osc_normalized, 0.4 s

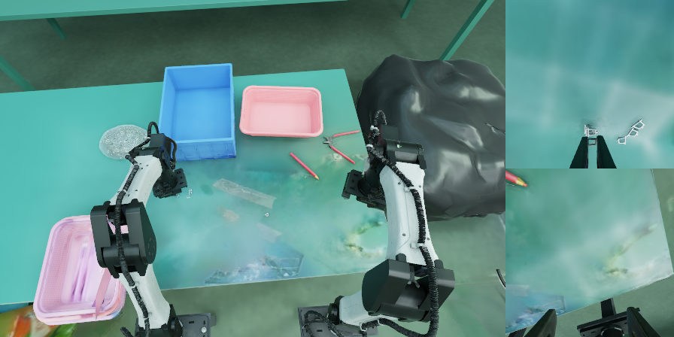R 292 -298 174, 0 1 -100, -42 -91 -1, 59. L 406 239 28, 0 -1 -100, 28 -96 1, 8. Camera 47 -16 899, 44 -1 -90, -6 -100 -2

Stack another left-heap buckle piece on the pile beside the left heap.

[0.000, 0.000, 0.000, 0.000, 0.000, 0.000, -0.29, 0.001, 0.000, -0.003, 0.000, 0.000, 0.000, 0.91]
